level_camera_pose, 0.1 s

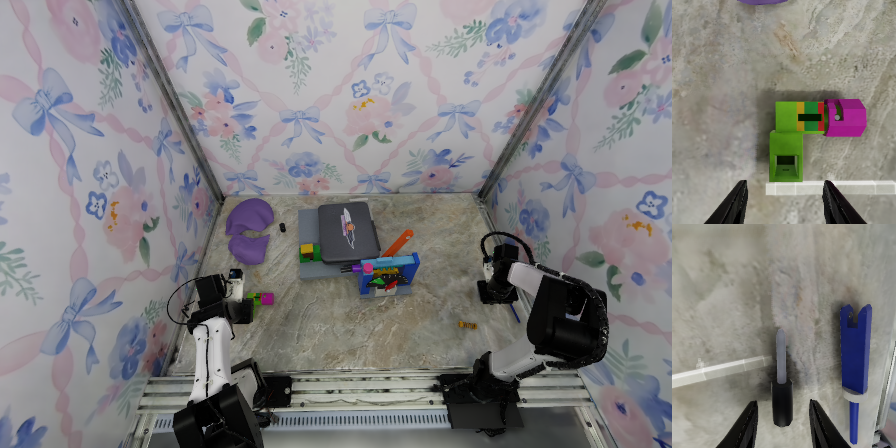R 513 877 376, 26 96 8, 96 -25 -9, 38. L -285 821 326, 0 88 48, 100 0 0, 52. Camera 900, 0 78 62, 100 0 0
R628719344526596508596475491038 L429705332500588548600500500052

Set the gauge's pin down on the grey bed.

R628719344526596508596475491033 L429705331500588548600500500053
